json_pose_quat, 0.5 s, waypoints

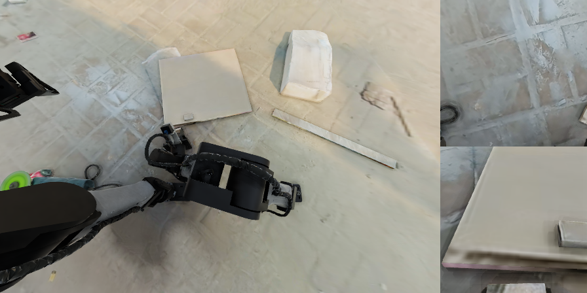R 257 200 22, 90 22 -37, 26 -96 5, 34. L 230 451 294, 36 26 -90, 61 -79 1, 93. Camera 62 4 550, 24 1 -97, 1 -100 0
{"right": {"position": [0.257, 0.200, 0.022], "rotation": [0.053, -0.818, -0.121, -0.560], "gripper": 0.034}, "left": {"position": [0.230, 0.451, 0.294], "rotation": [0.068, -0.921, -0.315, -0.218], "gripper": 0.093}}

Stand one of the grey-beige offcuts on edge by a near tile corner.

{"right": {"position": [0.266, 0.208, 0.020], "rotation": [0.068, -0.804, -0.097, -0.582], "gripper": 0.022}, "left": {"position": [0.228, 0.458, 0.299], "rotation": [0.077, -0.917, -0.322, -0.223]}}
